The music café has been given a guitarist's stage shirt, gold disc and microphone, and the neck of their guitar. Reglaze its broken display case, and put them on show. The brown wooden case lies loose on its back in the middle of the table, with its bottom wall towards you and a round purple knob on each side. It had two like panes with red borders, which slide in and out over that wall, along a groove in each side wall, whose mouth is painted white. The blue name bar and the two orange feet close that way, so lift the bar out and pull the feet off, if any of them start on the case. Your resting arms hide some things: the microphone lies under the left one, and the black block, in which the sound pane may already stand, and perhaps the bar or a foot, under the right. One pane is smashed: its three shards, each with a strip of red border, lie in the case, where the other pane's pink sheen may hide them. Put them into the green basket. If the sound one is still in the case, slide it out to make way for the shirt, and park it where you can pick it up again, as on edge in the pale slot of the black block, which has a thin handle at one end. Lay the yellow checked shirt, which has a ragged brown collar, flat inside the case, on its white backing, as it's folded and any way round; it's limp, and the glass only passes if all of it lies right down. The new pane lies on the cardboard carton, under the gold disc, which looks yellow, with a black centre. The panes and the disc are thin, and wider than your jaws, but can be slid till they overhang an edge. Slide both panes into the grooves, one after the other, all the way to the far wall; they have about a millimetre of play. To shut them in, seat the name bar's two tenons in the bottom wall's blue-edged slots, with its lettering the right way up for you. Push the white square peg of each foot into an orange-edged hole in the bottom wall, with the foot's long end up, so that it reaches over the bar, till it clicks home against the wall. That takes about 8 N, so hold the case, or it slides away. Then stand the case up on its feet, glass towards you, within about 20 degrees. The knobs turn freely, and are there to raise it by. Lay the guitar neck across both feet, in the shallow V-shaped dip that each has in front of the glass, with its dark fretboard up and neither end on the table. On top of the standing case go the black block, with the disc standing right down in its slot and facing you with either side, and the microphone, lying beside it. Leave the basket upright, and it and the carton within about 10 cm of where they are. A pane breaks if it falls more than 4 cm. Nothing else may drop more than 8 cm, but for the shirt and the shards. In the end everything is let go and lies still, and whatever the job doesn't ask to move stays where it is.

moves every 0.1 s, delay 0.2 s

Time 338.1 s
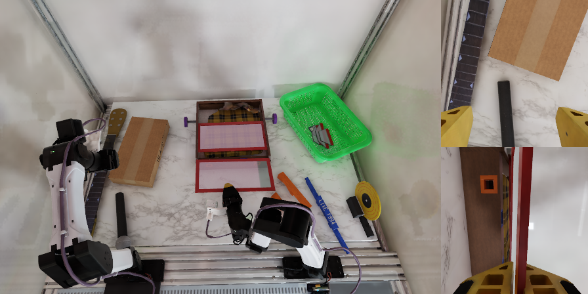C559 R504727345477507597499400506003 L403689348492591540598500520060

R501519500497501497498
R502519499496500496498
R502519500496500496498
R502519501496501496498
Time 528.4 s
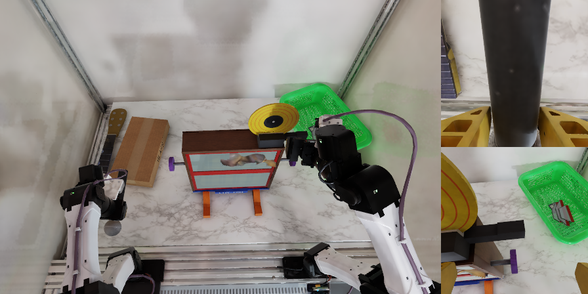C559 R565651342502559581600504495092 L411713315490598516599511493033

R520510475496488497500 L498459522512516514490
R514513478496489497500 L498462521511514513490
R514514477496490498500 L499459523512514514490
R514516477497491498500 L500455524513515514490
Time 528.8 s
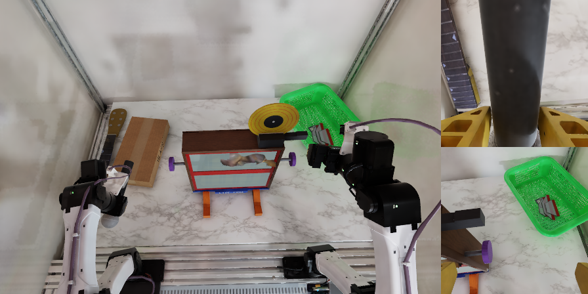C559 R576652336504561579600503493092 L412705318486596525596519480033

R511513479498492498500 L500458523512513513490
R507514480499492498500 L502457524513513513490
R505514481499492499500 L504457525512514514490
R506514483500493499500 L503459525511513513490
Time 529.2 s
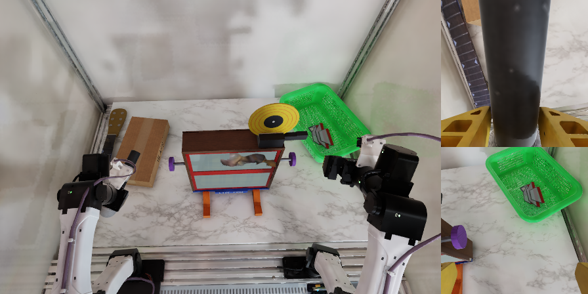C559 R586658330508564576599502488092 L415696323483592536590529468033

R511512484500497499500 L505456528512512513490
R513511484500500498500 L506455529512512513490
R515509485500502498500 L508457529512512513490
R504504491501498498500 L510457531513512513490
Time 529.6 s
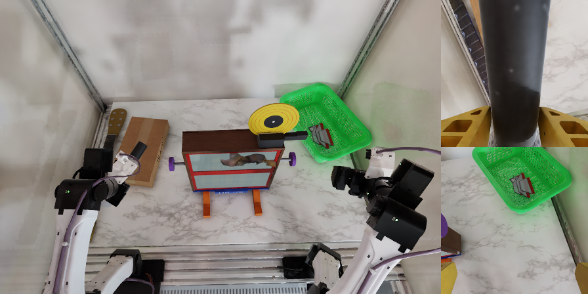C559 R594664324513566574598501482092 L419686327482587546581539457033

R493499498502493499500 L512457532513512513490
R488496501502491499500 L514455532514512512490
R488495501502492500500 L517455533515512512490
R488496501502493500500 L520457533515512513490
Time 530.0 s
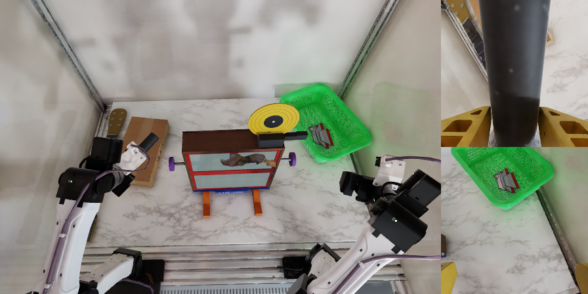C559 R599666321519566573597499475092 L425676335483582554568550446033

R489496501502493500500 L521458533515511512490
R491495500502495500500 L523459534515511512490
R494496500502497500500 L525459534516511512490
R496496500 L527460534516511511490
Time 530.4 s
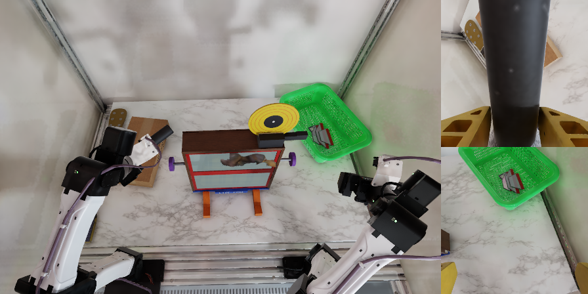C559 R597666321516566574598500479092 L432669340485578561555558440033

R499496500 L531460533517511510490
R500497500 L534460533518510510490
R501497500 L535460532518510509490
R501497500 L537461530519510508490
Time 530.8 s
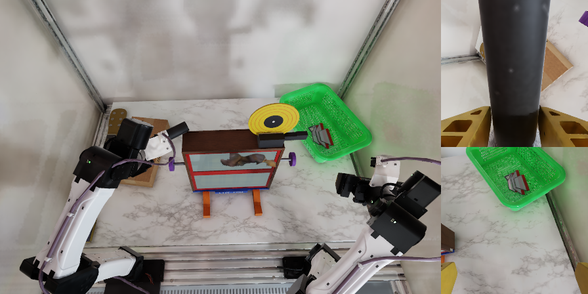C559 R596666321513565575598501482092 L442664345487574566538565435033

R501497500 L539462528519510508490
R501498500 L538463525519509507490
L540463523519510507490
L542463521520510507490
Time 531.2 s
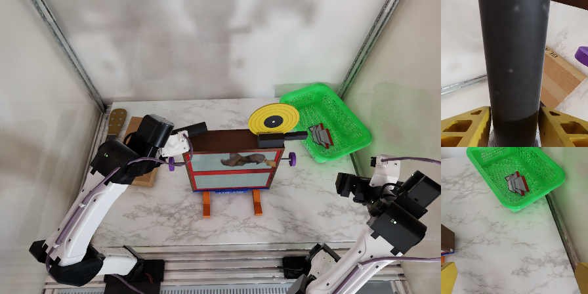C559 R596665321513564575598500482092 L454660349491569572520572434033

L539464518519509506490
L542466515519508504490
L541469513519507502490
L535471513517505500490
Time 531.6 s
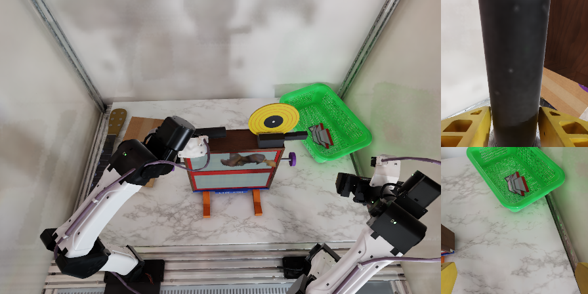C559 R596665321514564575598500482092 L467656351497562578499578438033

L528479513515501498490
L522486514512498496490
L520490513511497495490
L516492513510496495490
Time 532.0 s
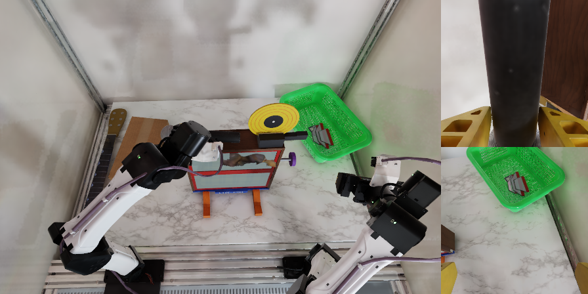C559 R596665321514564575598500482092 L476655351501558582491581442033

L515494513509496495490
L514494513509496495490
L515494513509496495490
L515494512508496495490
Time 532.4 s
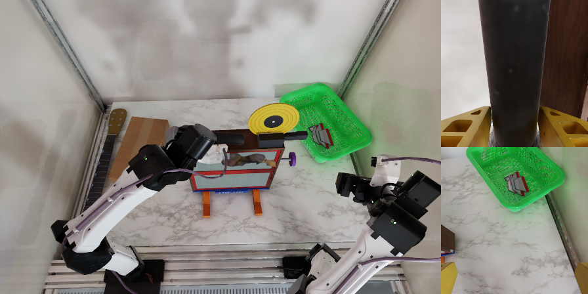C559 R596665321514564575598500482092 L478657351501558582490581443033

L514493512508496494490
L514493512508495494490
L513493512508495494490
L512493511508496495490
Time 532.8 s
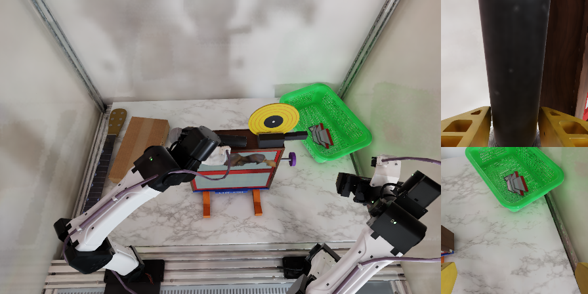C559 R596665321514565575598500481092 L480659351501558582489581443033

L510492511508496495490
L509492511508496496490
L508491511508496496490
L507491510508496496490
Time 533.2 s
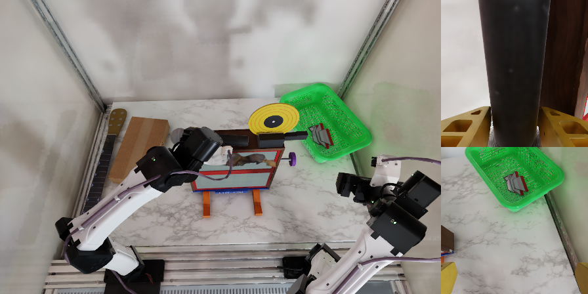C559 R596665321514565575598500481092 L481660351502557582490582443033

L507491510508496497490
L507491509507497497490
L506491508506497496490
L504492506504498496490
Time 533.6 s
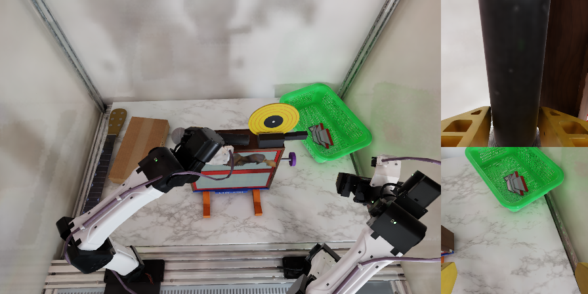C559 R596665321514565575598500481092 L481660352501555583491583445033

L502493503503499497490
L501495501
L501497501
hold
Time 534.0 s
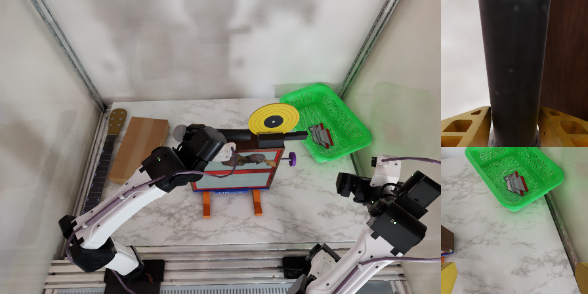C559 R596665321514565575598500481092 L483658354500552586494585448033

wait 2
L502501499
L503503498501500498490
L504505497
L504508497
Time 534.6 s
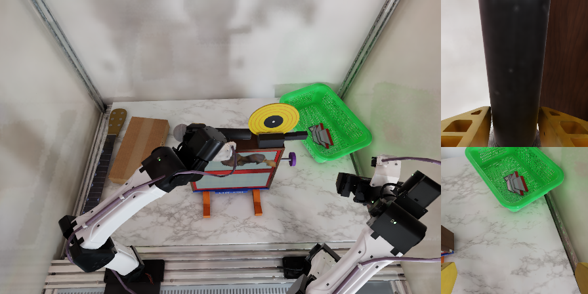C559 R596665321514565575598500481092 L483658354500551586495586449033

L502505496500500500490
L500504496
L500506495
L500508495
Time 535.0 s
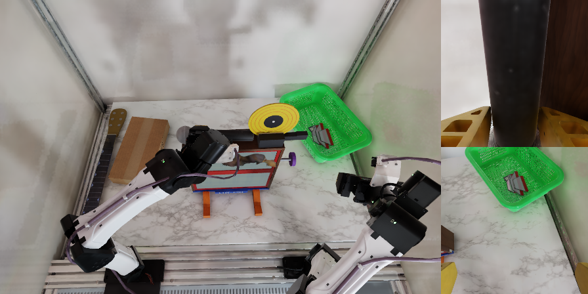C559 R596665321514565575598500481092 L485660353501551586495586449033

L500508495
L499508496
L500508496497502500490
L500508496496502500490
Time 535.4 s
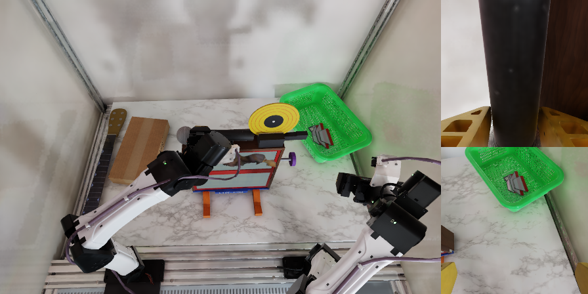C559 R596665321514565575598500481092 L485660353500549587496587451033

L500508496496502500490
L500508496496502500490
L500508496496502501490
L500508496496502501490
L500508496497502501490
L500507497497502502490
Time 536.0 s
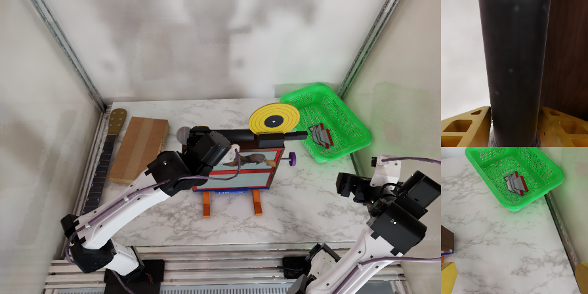C559 R596665321514565575598500481092 L485660353500549587497587451033

L500507497497502502490
L500507498497501503490
L500506498497501503490
L498510495492502504490
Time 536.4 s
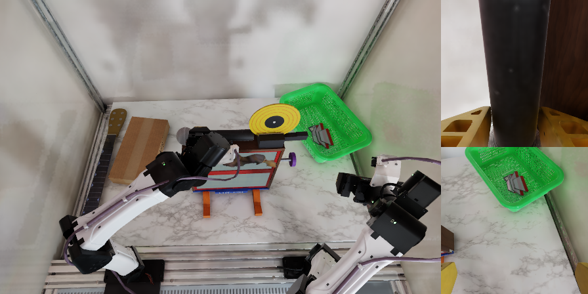C559 R596665321514565575598500481092 L485660353501549587498587451033

L496513492488502505490
L496514491486502506490
L497510494487501505490
L498507496488499503490
L499503499488498501490
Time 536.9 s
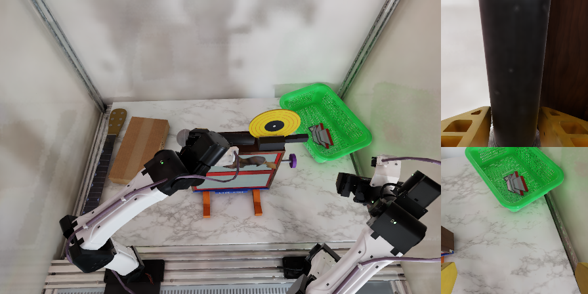C559 R596665321514565575598500481092 L485660350502556583494583444033

L500500501489497499490
L499500501492497499490
L499501500496498499490
L499500500
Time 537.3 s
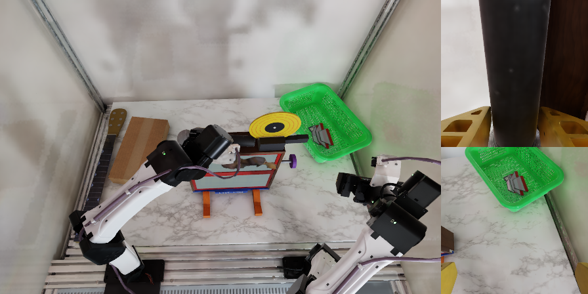C559 R596665321514565575598500481092 L485660350501564577493577436033

hold
hold
hold
hold
L499500502
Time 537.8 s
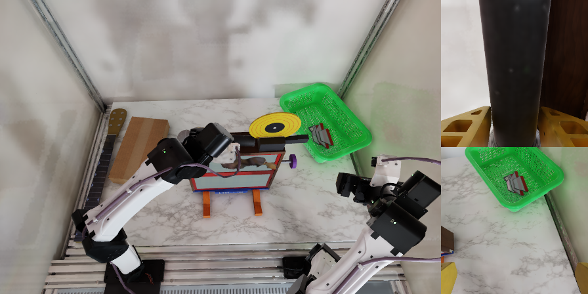C559 R596665321514565575598500481092 L485660350502565576494576436033

L499501502
L499501502
L499501502
L499501502
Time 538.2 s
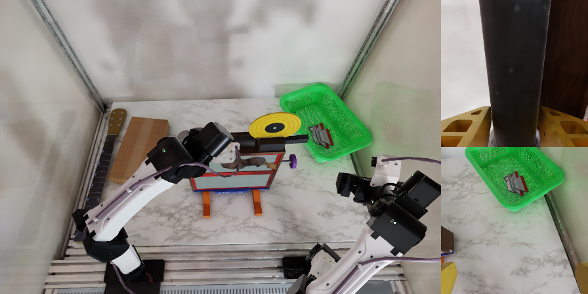C559 R596665321514564575598500481092 L485660350502565576495576435033

L499501502
L500500503
L500500504
L500500505
L500500505
L500499505
L500500504
L499500503
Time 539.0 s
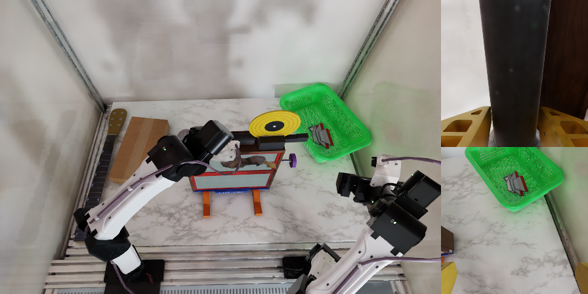C559 R596665321514564575598500481092 L485660351501565576496576435033

L499500501499501502490
L499498501499502502514
L499497501499502502507
L499494501501501502513
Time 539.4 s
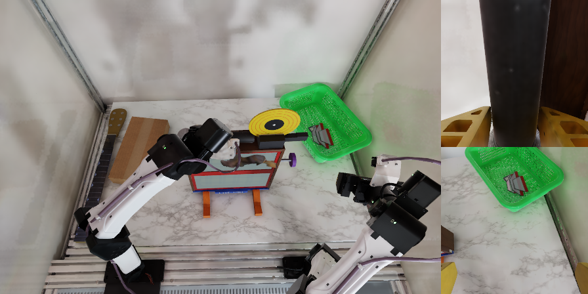C559 R596665321514564575598500481092 L485661352501566575497575434035

L499490502503501502506
L498488501504500502505
L497488500505500503500
L497480497509499502500
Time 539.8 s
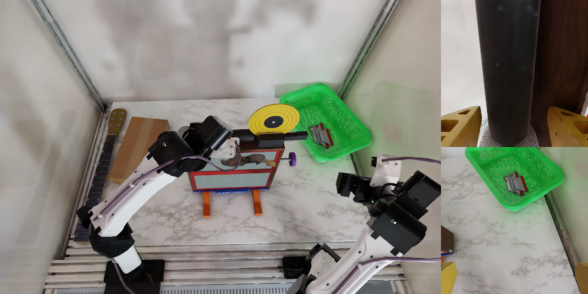C559 R596665321514564575598500481092 L485661352501568574497574432048

L496472494512498502500
L494464486517497502500
L494457479522497501500
L490457470523498499500
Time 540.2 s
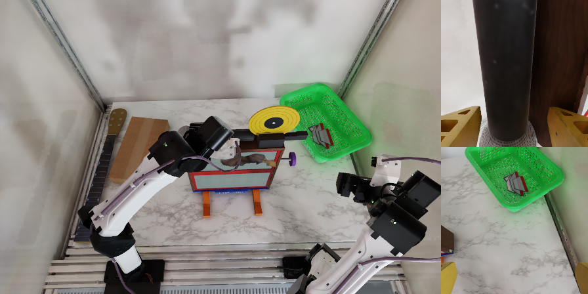C559 R596665321514564575598500481092 L485660351500567574496574433048

L483457463523498497500
L468455475518495491500
L457454489512493486500
L453460499508491486500
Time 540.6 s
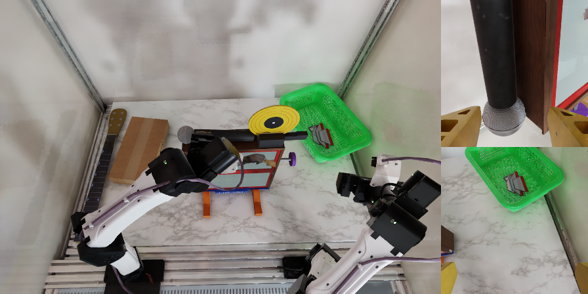C559 R596665321514564575598500481092 L486655340502558582492581443048

L450467501505491487500
L451471499502492487500
L450472498501493486500
L463474496503495488500
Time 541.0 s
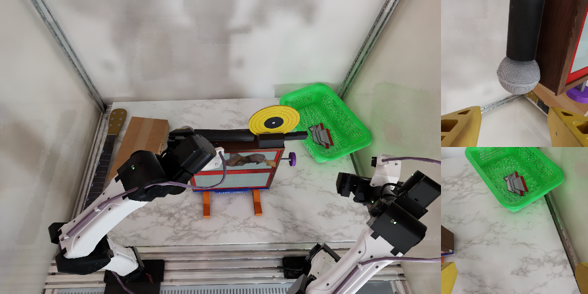C559 R596665321514564575598500481092 L474649341500557582505582443048

L464477494502495488500
L462481495501494488500
L455482498500492487500
L453486501499490487500
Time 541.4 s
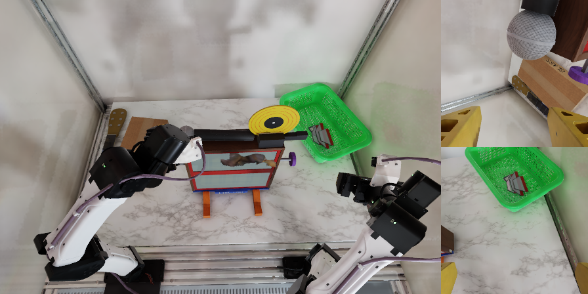C559 R596665321514564575598500481092 L461647342498562579520577440048

L457489503499490488500
L465492505500491490500
L470497510499492492500
L473501515499492493500
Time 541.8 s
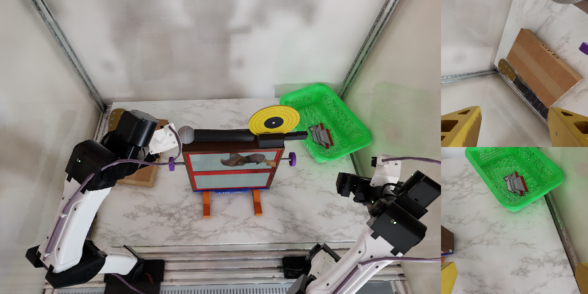C559 R596665321514564575598500481092 L445649345492569572538569438048

L475504519499491494500
L478510522498492496505
L480515523497493496505
L478518524497493497500
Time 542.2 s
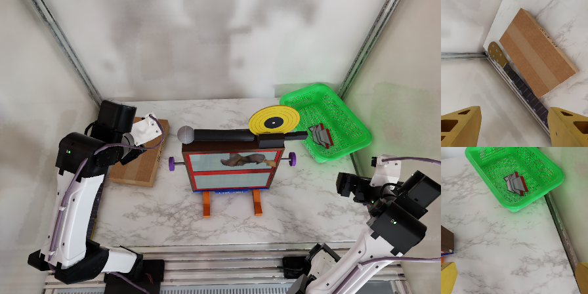C559 R596665321514564575598500481092 L436652348487574566550562440049

L486511520500496498500
L486511523501496497500
L484511525501495497500
L477516529500492497500
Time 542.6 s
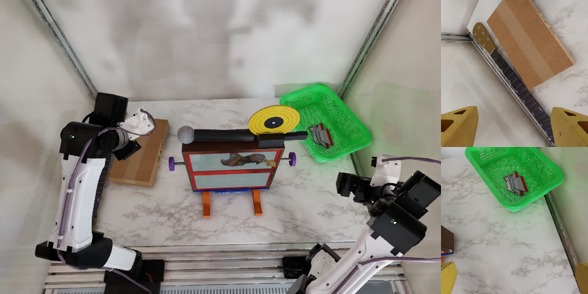C559 R596665321514564575598500481092 L429661353484582555559553439052

L484511526501495498500
L484513524501495498500
L481513524501494497500
L474517525500492497500
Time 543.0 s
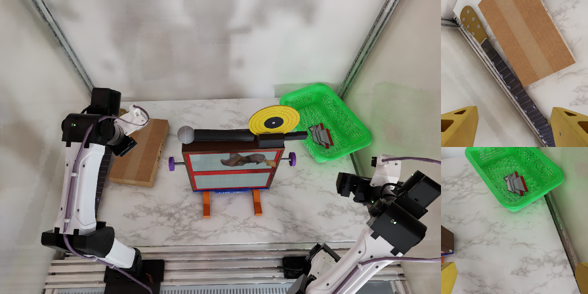C559 R596665321514564575598500481092 L422669358483587546567544441052

L480513523501495498500
L481515522501495498500
L480516521501494498500
L473522523499492498500
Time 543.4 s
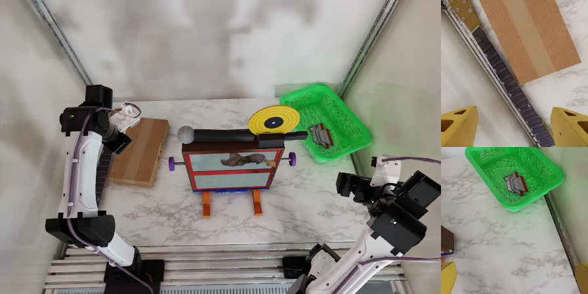C559 R596665321514564575598500481092 L414676362483591538575537445052

L478518521500494499500
L479519520500495499500
L478518518501494498500
L473523518499492497500
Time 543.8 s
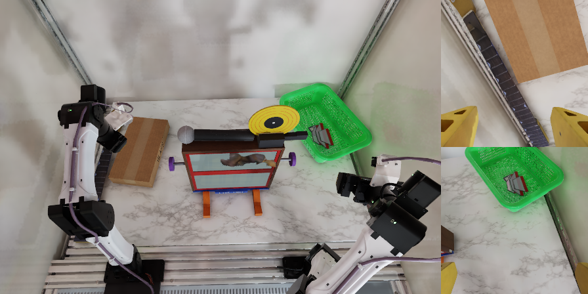C559 R596665321514564575598500481092 L407685366484594529582529451052

L478520516500494499500
L479522516499494499500
L478521515500494498500
L473526515499492497500
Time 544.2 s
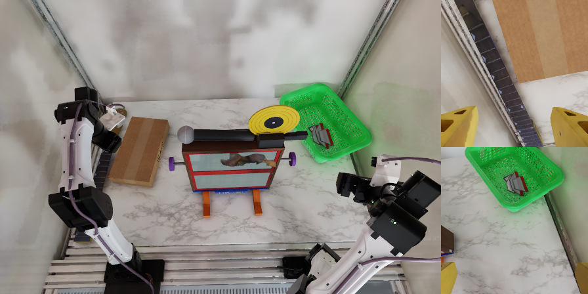C559 R596665321514564575598500481092 L400692367486597522588522458052

L477520514500494499500
L478520514500493499505
L479521513500493499505
L474526513499491498500
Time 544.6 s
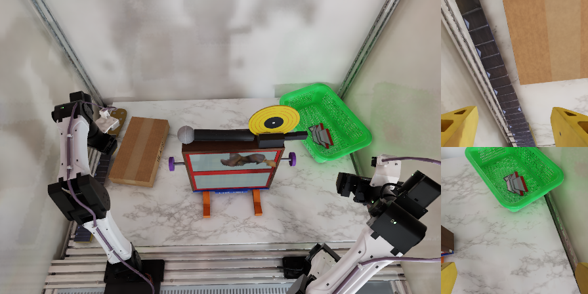C559 R596665321514564575598500481092 L393702368490599514593514467054

L478518513501493499500
L478517512501493500500
L478517511502493500500
L477520511501492499500
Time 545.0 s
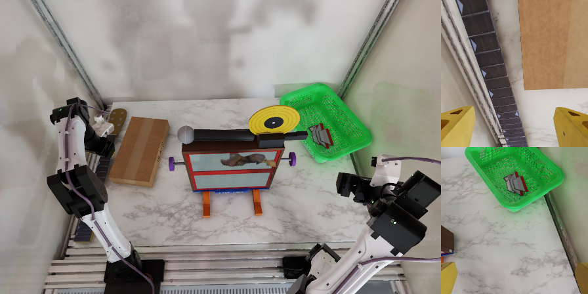C559 R596665321514564575598500481092 L386713368495600505597506478057

L479517510501494500500
L482515510501495501500
L486510510502497502500
L487508511502497502500
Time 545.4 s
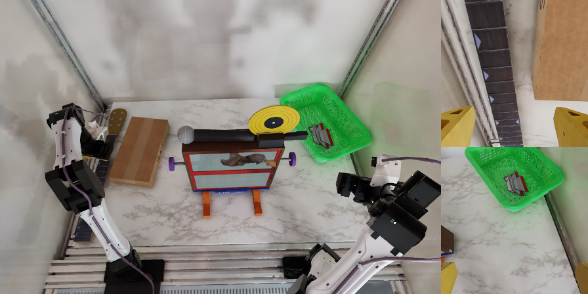C559 R596665321514564575598500481092 L380721368499600500599501489057

L487507510502498502500
L488506510502498502500
L489505508502499502500
L490503508502500503500
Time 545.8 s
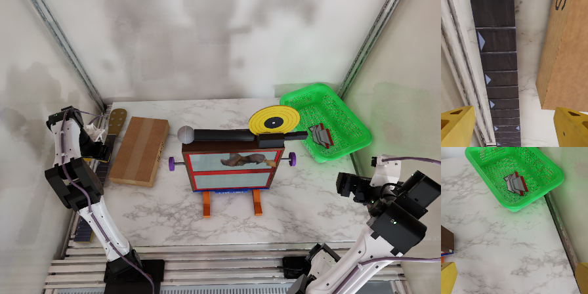C559 R596665321514564575598500481092 L378725368500600497600500495057

L491503508502500503500
L490503508502500503500
L490503508502501503500
L491501508503502503500
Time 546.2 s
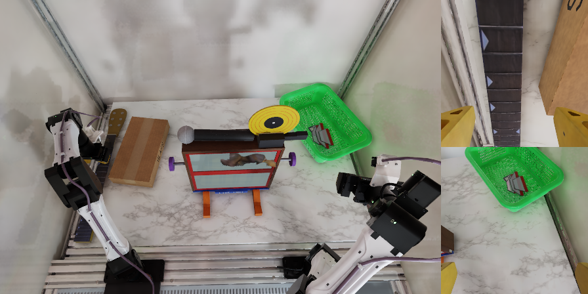C559 R596665321514564575598500481092 L377727368501600496600499498057

L493498508503503503500
L495496509504503503500
L495496509504503503500
L495496509503503503500
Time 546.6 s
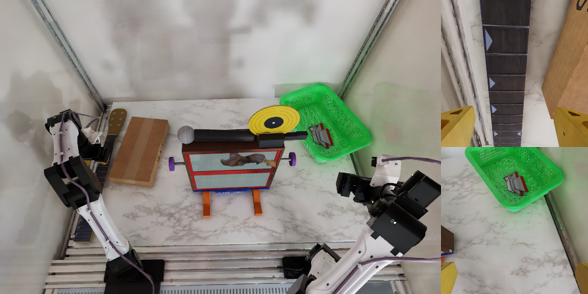C559 R596665321514564575598500481092 L376728368502600495600498500057

L495496509503504504500
L495497508503503503500
L497499504502503503500
L498499503501503502500
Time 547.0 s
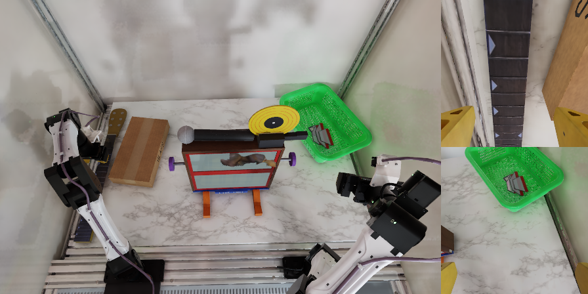C559 R596665321514564575598500481092 L375728370501600497600499500057

L499500501500503502500
hold
hold
hold
